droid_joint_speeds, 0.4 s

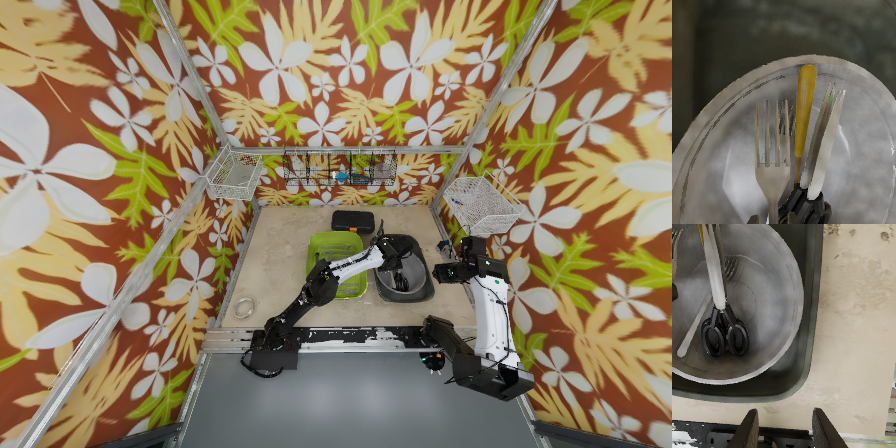R joints -17 55 64 -79 -8 -20, 185 -335 204, 36 3 -93, 8 -100 0, 34. L joints -62 137 129 -59 -5 -64, 270 -183 100, 24 -30 -92, 1 -95 32, 19. Camera -119 64 893, 63 0 -78, -1 -100 0

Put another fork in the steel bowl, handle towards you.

[0.00, 0.00, 0.00, 0.00, 0.00, 0.00, 0.63, -0.01, 0.00, -0.18, 0.18, -0.03, -0.02, 1.00]
